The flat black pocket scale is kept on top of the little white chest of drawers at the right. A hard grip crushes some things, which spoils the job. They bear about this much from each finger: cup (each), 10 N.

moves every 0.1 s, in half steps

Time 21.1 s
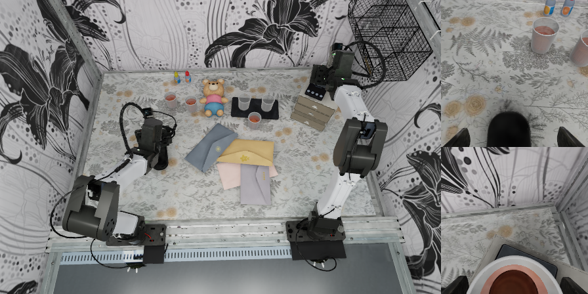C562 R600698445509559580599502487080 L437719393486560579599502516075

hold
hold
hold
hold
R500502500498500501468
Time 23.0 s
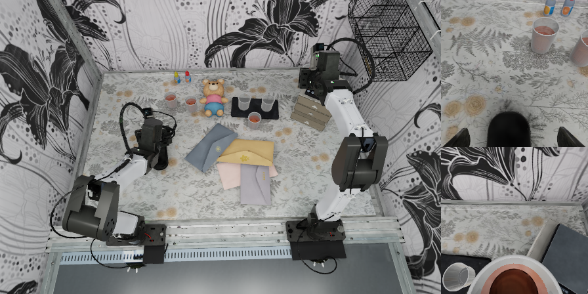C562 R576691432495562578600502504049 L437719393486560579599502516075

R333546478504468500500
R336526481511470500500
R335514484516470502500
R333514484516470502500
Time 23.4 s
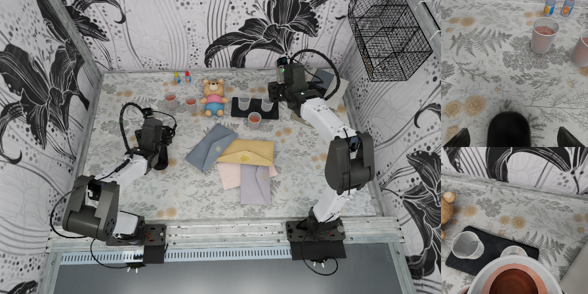C562 R548699426480564575597502524049 L437719393486560579599502516075

R335522484514470503500
R334532486510470502500
R332552487507470501500
R331566488503472501500
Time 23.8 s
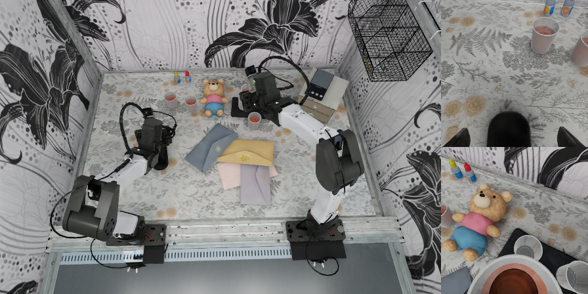C562 R524702421467561572591502541049 L437719393486560579599502516075

R327556489505470502500
R324538493509470505500
R322530493511470506500
R323542491509470507500
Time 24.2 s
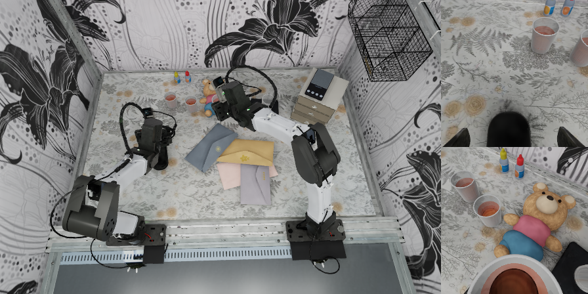C562 R494711415453562563581502558049 L437719393486560579599502516075

R323558484509468505500
R339586482505470502500
R352606483505472502500
R397612491505478502500
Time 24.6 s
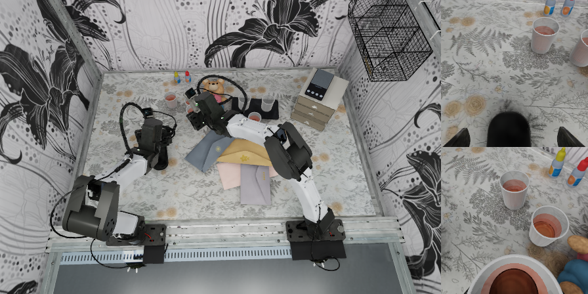C562 R470724411445562556572502569049 L437719393486560579599502516075

R435610499505484502500
R465584504508490503500
R477558512509494505500
R483534511509496507500
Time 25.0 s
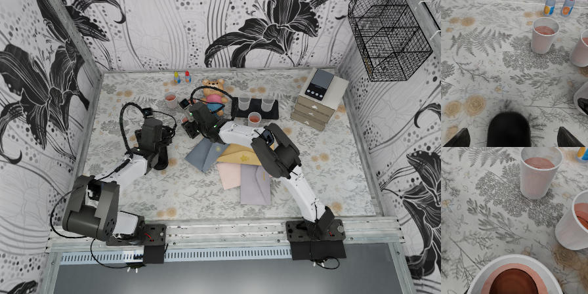C562 R465735410442562554570503572049 L437719393486560579599502516075

R486528508508496503500
R491530504505496502500
R494534500
R494536500
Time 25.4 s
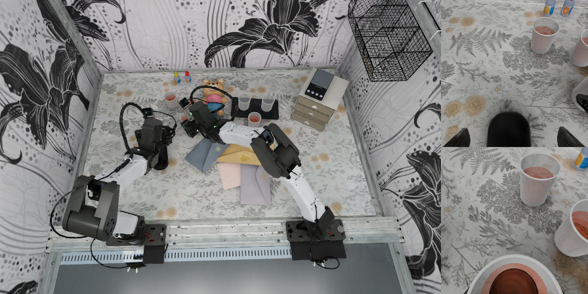C562 R464733411441559555570503572049 L437719393486560579599502516075

R496538500
R497538497
R498528496
R497510497
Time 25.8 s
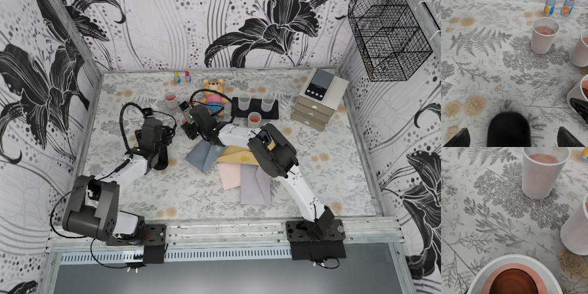C562 R464738411441560554569502573049 L437719393486560579599502516075

R497498499
hold
hold
hold
hold
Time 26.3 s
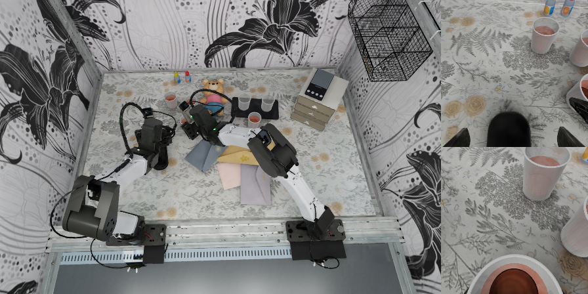C562 R464738411441559554568502573049 L437719393486560579599502516075

R500500500500500500527
R500500500500500500527
R500500500500500500516
hold
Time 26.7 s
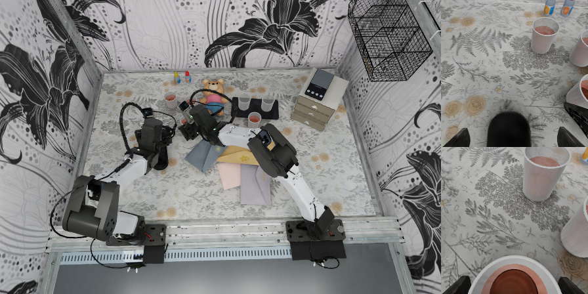C562 R463738411440559554568502573076 L437719393486560579599502516075

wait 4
R508480492
R514460488
R537422474
R555370466503502503500
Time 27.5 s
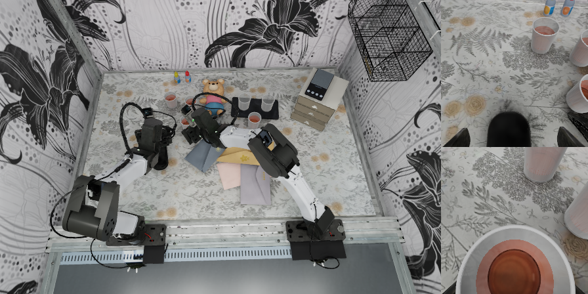C562 R468741407443564552568502573076 L437719393486560579599502516075

R591340458507508506500 L518502506500504500500
R620336459511514511500 L535504512
R654382460508518508500 L571508525500510500500
R669426463507522506500 L600508532503514501500
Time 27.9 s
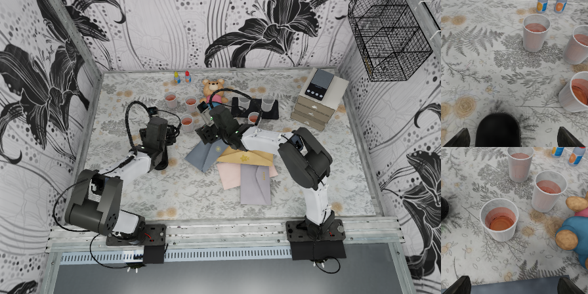C562 R487723398445562555572502570076 L443721395489561578599502512075

R659456467504522505500 L611510539504514500500
R642462467507520506500 L610510541506512500500
R602460480509516507500 L584508535506508500500
R573460489512512508500 L563504528506504498500
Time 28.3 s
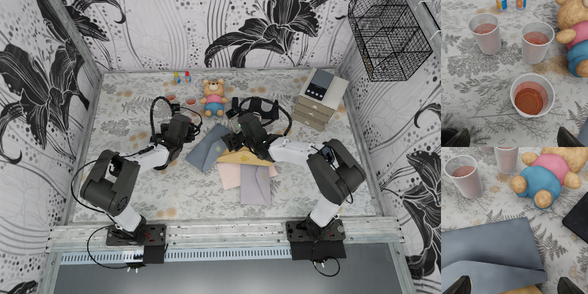C562 R509724391451564559578502563076 L459724400496561579600503503075

R536462503512508508500 L534498514506500498500
R518466506509504507500 L515496509506498498500
R506464508509502507500 L505496502
R504464509509502507500 L504498500
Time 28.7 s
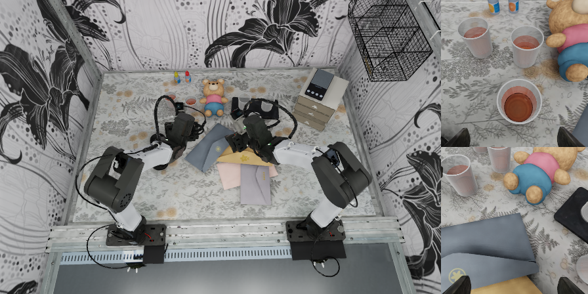C562 R513723391452563561579502561076 L463724402498560580600502502075

R505466507509502505500 L504498500
R505466507509502505500
R505470507506502504500
R502480506
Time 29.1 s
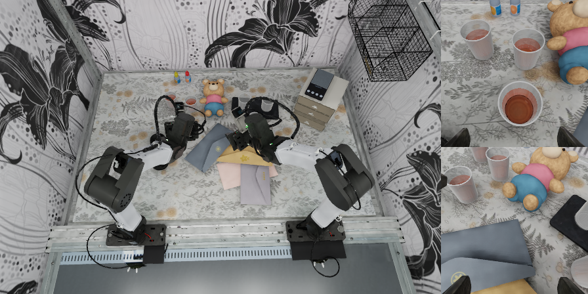C562 R513719392451560563579501561076 L463723402497559580600501503075

R502494504
hold
hold
hold
L501520513
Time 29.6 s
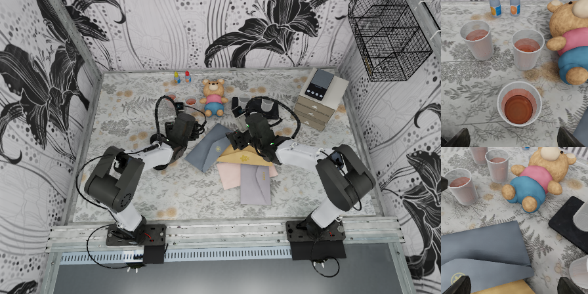C562 R514719392450559564580502561076 L463724402497559581600501503075

L502538525
L505562543
L508566557
L508552562506500498495
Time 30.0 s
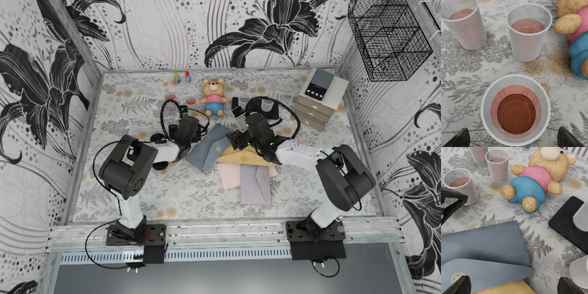C562 R514719392450559564580502561076 L464736407495562578600504504075

L505538560507502497495
L505510543509502496500
L503494529507504497500
L502486516505504496486
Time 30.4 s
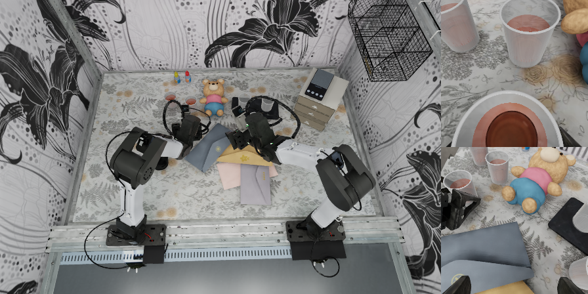C562 R513718392450559564580502561076 L465741412495560580600503504068

R501504497 L501488513503504497486
L499490509501504497492
L498492510
L499494507
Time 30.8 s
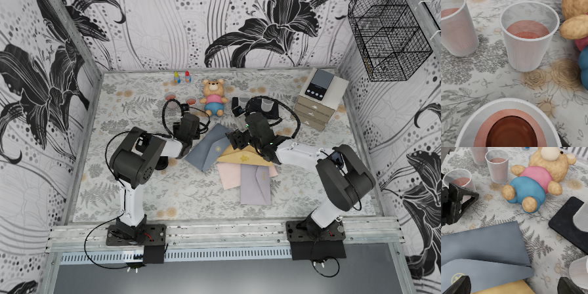C562 R513719392451559563580501561076 L465740413496560580600502504057

L500494504
L503496501500502500490
L502496499500500500490
L500496500502500499495
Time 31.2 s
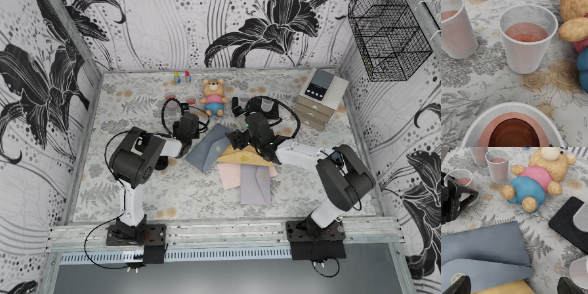C562 R513719392451559563580501561076 L465740413497560580600502503049

hold
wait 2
L501478491
L501458480
L488428477
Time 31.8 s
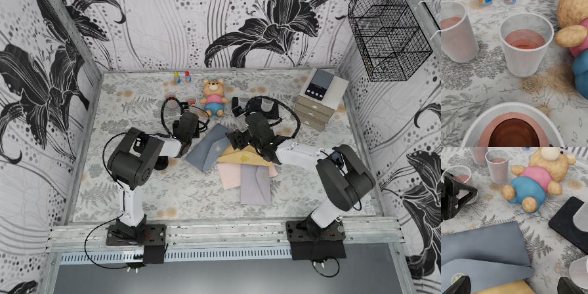C562 R513719392451559563580501561076 L465736413497559581600501502049

L473412472
L436432498495498504500
L400464524490496506500
L367494555485496506500
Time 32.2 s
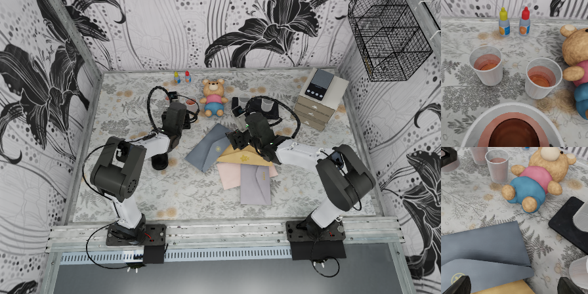C562 R513719392451559563580501561076 L454722416495556583600500506049

L361500572487500505500
L368508585491504504500
L374522587488508503500
L391552577488510503500
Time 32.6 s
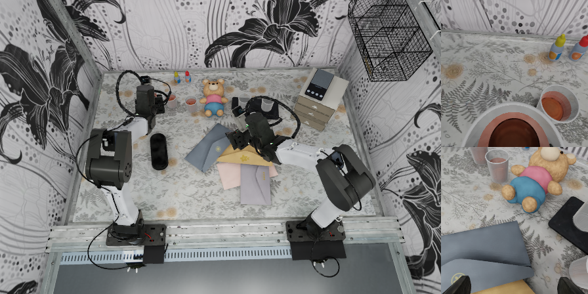C562 R513719392451559563580501561076 L431719429489556582599501512049

L405572569489512500500
L448596541489512500500
L480606525493512499500
L506584515497510499500
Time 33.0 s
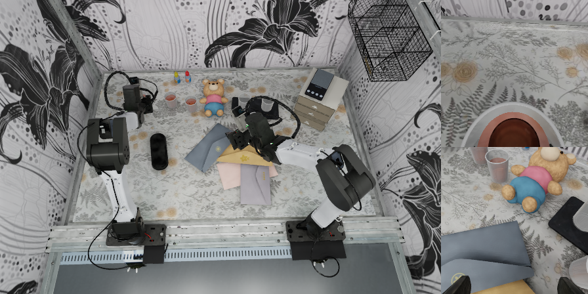C562 R513719392451559563580501561076 L416733437491561579599502511049

L513560512504510498500
L512532508504506500500
L510520504
L508520499
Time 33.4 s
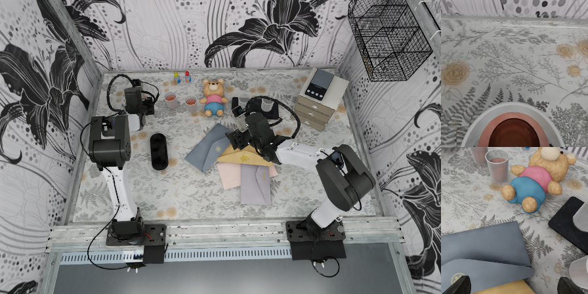C562 R513719392451559563580501561076 L416735439492559581600502509049

L509524496
L508528494
L510530492
L508528492495502498500
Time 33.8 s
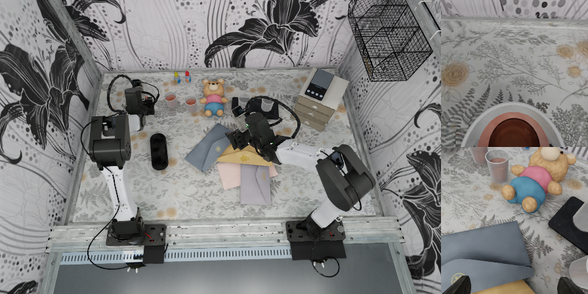C562 R513719392451559563580501561076 L416737439492559581600502508049

L508522492
L507508497
L506500500
L503498501
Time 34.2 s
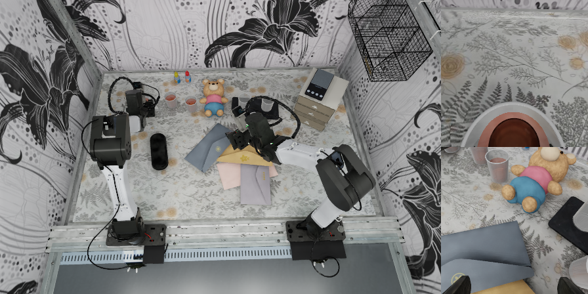C562 R513719392451559563580501561076 L417739438493560580600501508049

hold
L501498502500500500528
L503498501500500500528
L500498500500500500515
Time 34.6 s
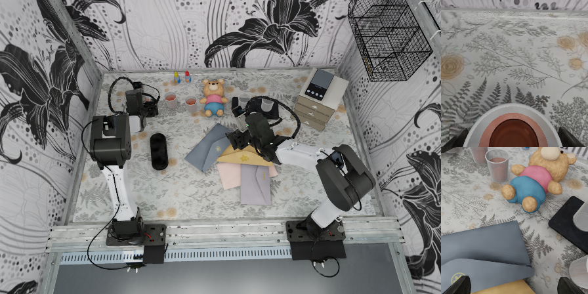C562 R514719392451560563580501561076 L417739438493560580600501508076

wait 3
L502482495
L502464488
L502428478
L503392466
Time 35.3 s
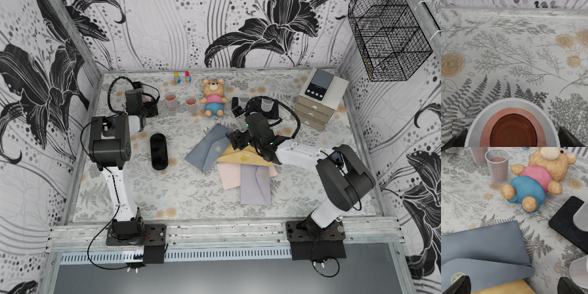C562 R514719392451560563580501561076 L417736436493561579600501508076

L511366463502502499500
L519366462502506499500
L541410468497516499500
L559450476492524501500
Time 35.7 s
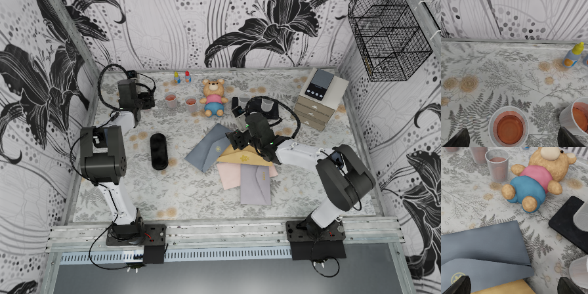C562 R514719392451560563580501561076 L420716433496557582600501504076

L590482487492536501500
L611488495494544502500
L605502502498544501500
L591518506503540501500
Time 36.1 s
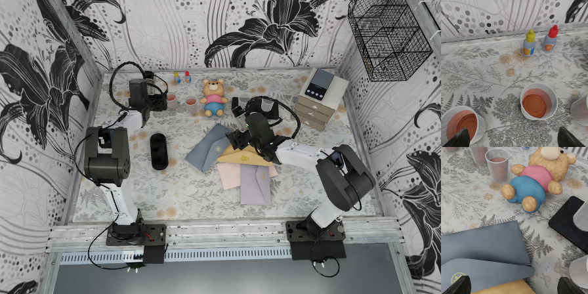C562 R514719392451560563580501561076 L437718432513560579599500484076

L561536505501530502500
L533548506501518502500
L514534503501510502500
L505516502503506501500
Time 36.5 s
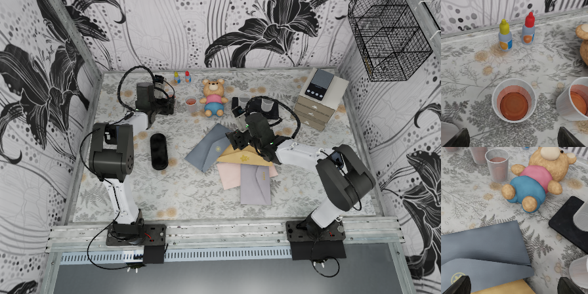C562 R514719392451560563580501561076 L442724432520561577597500475076

L503502503
L502498504
hold
L500504500
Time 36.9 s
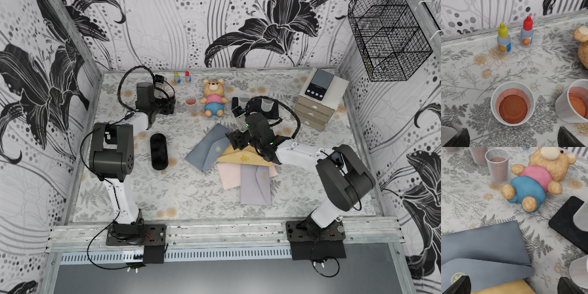C562 R514719392451560563580501561076 L443723433521560578596501474076

L499506498
L499506498
L499506498
L497504499
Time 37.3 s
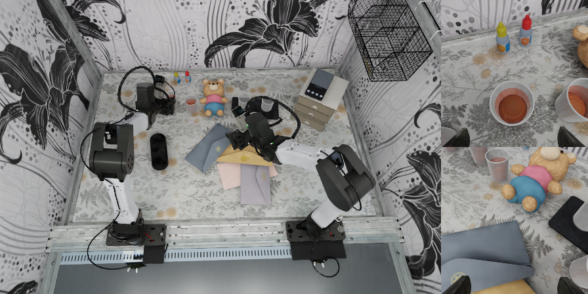C562 R514719392451560563580501561076 L443724433521560577596501473076

hold
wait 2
L501518513
L504536526
L508558544
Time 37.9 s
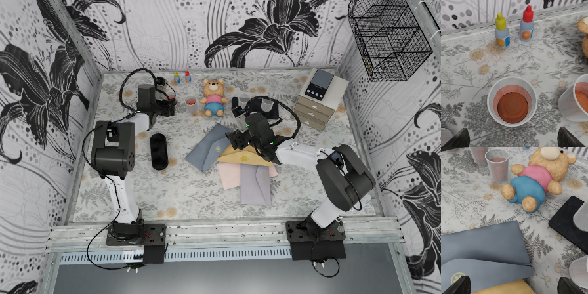C562 R514719392451560563580501561076 L443730434521562576596500473076

L514560559
L516540565508500499494
L516522565511498500494
L514498549513498499500
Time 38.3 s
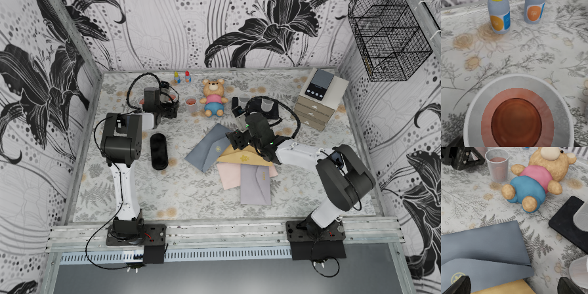C562 R514719392451560563580501561076 L444742440522563574596500472071

L508480536511498500500
L505472522510496498487
L502472521508496499487
L501476517508496499492
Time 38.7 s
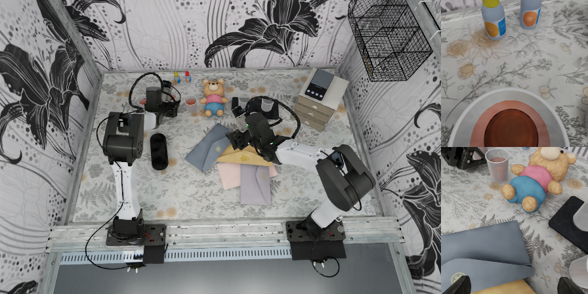C562 R514719392451560563580501561076 L445742442522562575596500471058

L501476517506496500500
L500480515506496500500
L500484511
L500494504502498499490
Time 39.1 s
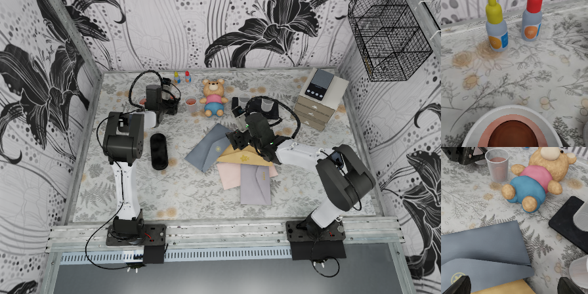C562 R514719392451560563580501561076 L446739444522560577596500472055

L500498500500500500490
L500498500500500500495
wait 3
L498478494
L498458490
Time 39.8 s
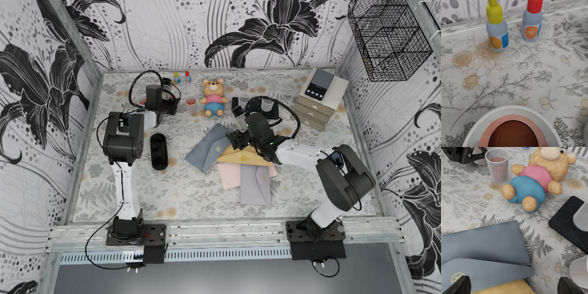C562 R514719392451560563580501561076 L446739444522560577596500473049

L497414477
L497370467
L507338449503496501500
L519334431501494502500
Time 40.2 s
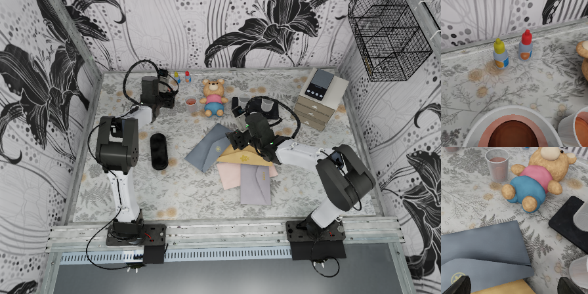C562 R514719392451560563580501561076 L446720441521557579596501474049

L542390409496490500500
L562452392489486500500
L572538386483482501500
L565588391484478502500
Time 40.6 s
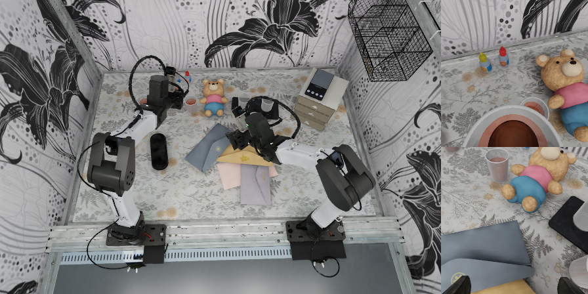C562 R514719392451560563580501561076 L459709426519557580597501476049

L543626411488476503500
L529632434498476501500
L509606468507478497500
L501594491510482498500
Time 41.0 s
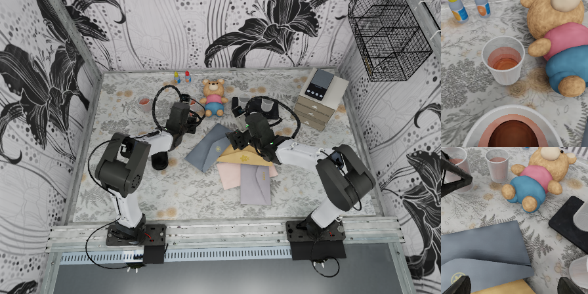C562 R514719392451560563580501561076 L467731413513563576598502482049

L494566502510486498500
L492540506512490497500
L493516505509494496500
L493506503507496497500
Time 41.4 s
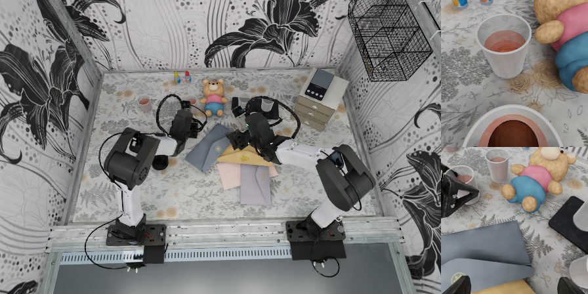C562 R514719392451560563580501561076 L467737414511560579599501486049

L493506499
L491512495
L488516492
L487518490
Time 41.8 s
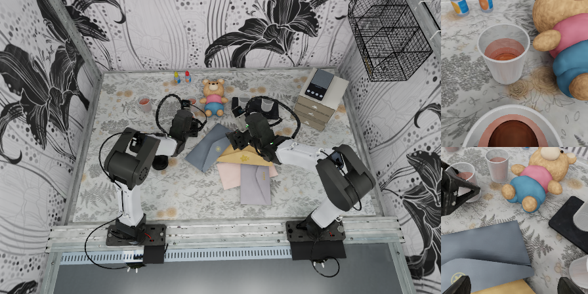C562 R514719392451560563580501561076 L467736415511558580599500486049

L490518491
L491512495
L495504498
hold
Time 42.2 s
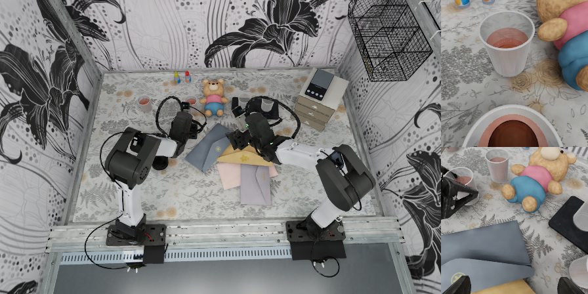C562 R514719392451560563580501561076 L466738414510560580599501487049

hold
hold
hold
L498498501500500500527
L498498501500500500527
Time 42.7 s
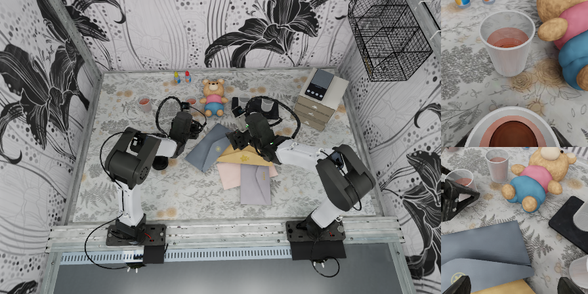C562 R514719392451560563580501561076 L466738414510560580599501487068

L498498501500500500515
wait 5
L501480491
L498464486
L493426468
